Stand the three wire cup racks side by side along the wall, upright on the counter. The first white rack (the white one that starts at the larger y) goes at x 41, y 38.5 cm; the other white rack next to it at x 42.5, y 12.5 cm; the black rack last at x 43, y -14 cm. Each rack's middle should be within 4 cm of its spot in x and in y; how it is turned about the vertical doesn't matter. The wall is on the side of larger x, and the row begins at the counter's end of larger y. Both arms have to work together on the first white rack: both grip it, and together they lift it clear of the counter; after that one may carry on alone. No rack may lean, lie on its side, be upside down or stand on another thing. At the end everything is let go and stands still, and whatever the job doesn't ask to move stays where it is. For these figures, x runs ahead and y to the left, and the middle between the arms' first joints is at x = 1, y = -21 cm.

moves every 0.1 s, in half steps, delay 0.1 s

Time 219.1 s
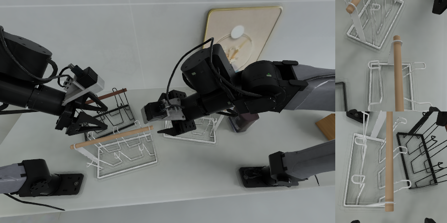C554 R492583300424564507473459587059 L458579302571570511527487405067

hold
R491512501 L503516494
R482526501 L506528487
R470548508 L515552482500496500500
R457570514 L520558486503494498500
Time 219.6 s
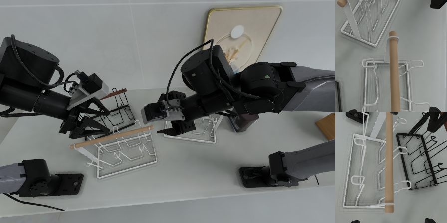C554 R491583300423563507474458587059 L459584300570571507526484405067

R450588522 L524562498507490496500
R448592526 L529560511511488496500
R453576527 L531550521512488493500
R457560525 L530540524514490492500
